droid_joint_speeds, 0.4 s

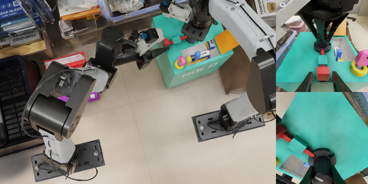R joints 10 93 67 -65 0 -40, 276 -202 274, 0 -1 -100, 77 -64 0, 30. L joints -38 111 38 50 43 16, 264 -105 261, 11 -95 -28, -99 -11 0, 36. Camera -8 36 1157, 16 -4 -99, -23 -97 0

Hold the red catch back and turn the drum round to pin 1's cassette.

[0.01, 0.00, 0.00, 0.00, 0.00, 0.08, 1.00, 0.00, 0.00, 0.00, 0.00, 0.00, 0.00, 0.61]
